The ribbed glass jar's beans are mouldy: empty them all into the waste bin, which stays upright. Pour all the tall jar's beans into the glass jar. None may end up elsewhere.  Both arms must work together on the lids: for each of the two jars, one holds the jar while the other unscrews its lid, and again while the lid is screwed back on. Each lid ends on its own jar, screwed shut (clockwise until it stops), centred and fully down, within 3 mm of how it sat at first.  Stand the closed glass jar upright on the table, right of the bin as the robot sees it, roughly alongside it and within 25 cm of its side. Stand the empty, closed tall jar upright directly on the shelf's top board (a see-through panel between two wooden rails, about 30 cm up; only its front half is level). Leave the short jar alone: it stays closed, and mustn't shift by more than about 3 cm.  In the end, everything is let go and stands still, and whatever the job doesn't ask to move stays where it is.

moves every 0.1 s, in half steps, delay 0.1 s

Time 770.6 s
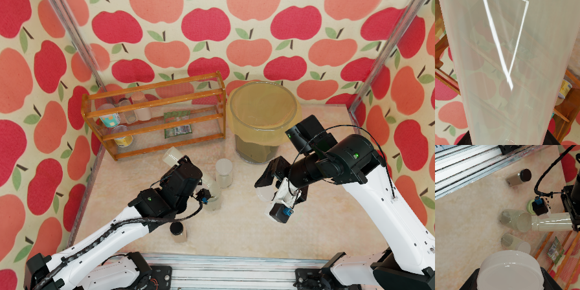C555 R526650316443582502427448544053 L467670350494546589427558465054

L510510500495510507490
L509510497495508503490
L509510497496506501490
L509510497496506501490
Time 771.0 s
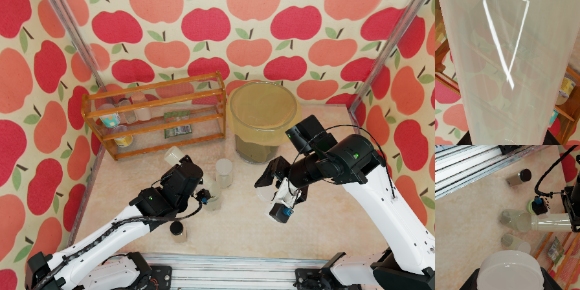C555 R526650316443582502427448544053 L468670350494546589425556466054

L509510497496506501490
L507510497496506501490
L507510497496504501490
L507510497496504501490
L507510497496504501490
L506510499496504501490
L506510499496504499490
L504510499496504499490
L505508497496504499490
L507508497496504499490
L507508497496504499490
L507508497
L505508497
L505508497
L504508499
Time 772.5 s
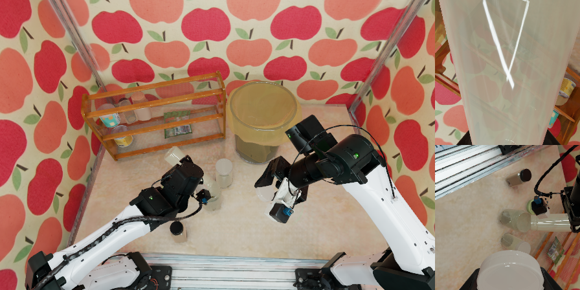C555 R526650316443582502427448544053 L468670350495547588425556466054

L504506499
L504506499
L502506498
L502506498
L503506496
L503498496
L503490496
L503482496493502495490
L501480494488500490490
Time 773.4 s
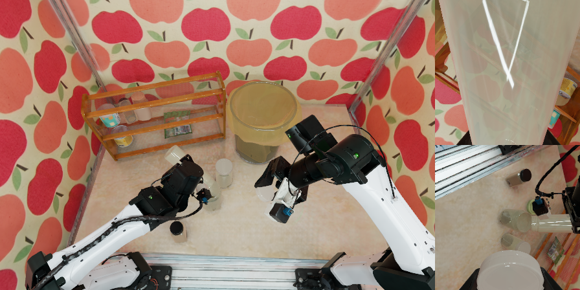C555 R526650316443582502427448544053 L469667351496546589425557467054

L504494487479498478490
L503508480473496469490
L507526469468496460490
L513534460467498456490
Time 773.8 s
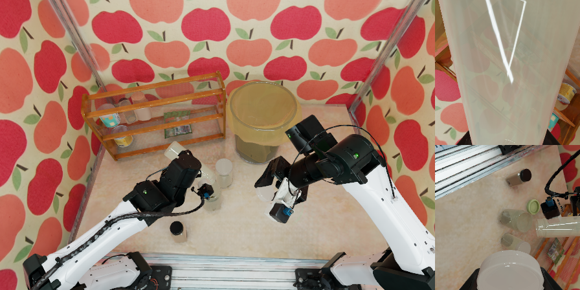C555 R526650316443582502427448544053 L470663350502552585434565462054

L520536451466498452490
L524530443466498450490
L527522438469498446490
L531518434469500444490
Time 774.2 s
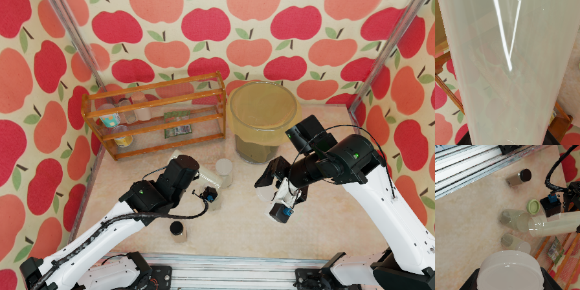C555 R526650316443582502427448544053 L472667345511561578448571452054

L536520431467500446490
L538530429464502447490
L541540428460502451490
L541546428459500453490
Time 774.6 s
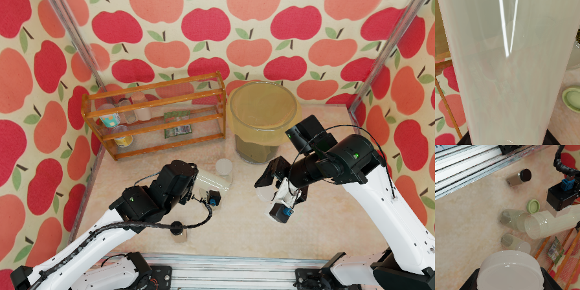C555 R526650316443582502427448544053 L478667336530564571471577443054

L545546428457500452490
L546546429455500452490
L547542435455498452490
L553536438458496450490
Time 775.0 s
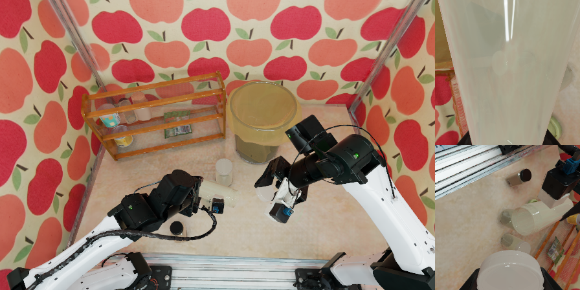C555 R526650316443582502427448544053 L484672327544568559487570429054

L558532445458496450490
L559528449458494450490
L560524457458492450490
L561522464458492450490
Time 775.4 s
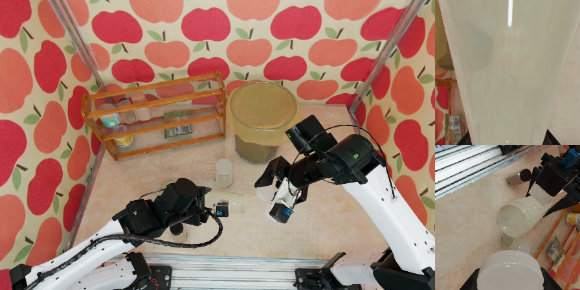C555 R526650316443582502427448544053 L492676321556567548504557418054

L545516473468494462490
L544512479469496464490
L543512483471496467490
L543516483473498469490
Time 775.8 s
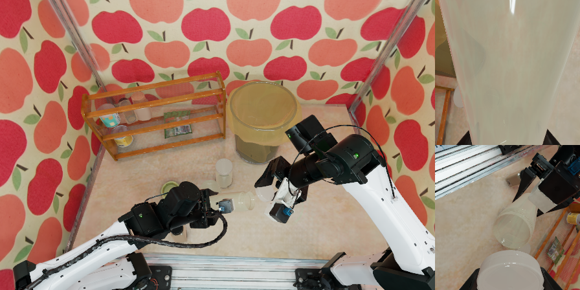C555 R526650316443582502427448544053 L497677319565563543516545412054

L531518485479500478490
L529514487481500479490
L526510488483500479490
L526514488481500481490
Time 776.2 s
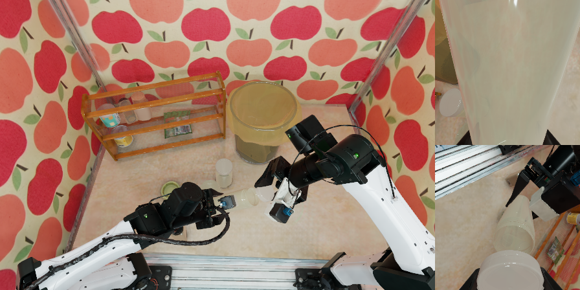C555 R526650316443582502427448544053 L501678318571558540523534409054

L526516488481500481490
L520514489484502485490
L518514489486502486490
L518514489486502486490
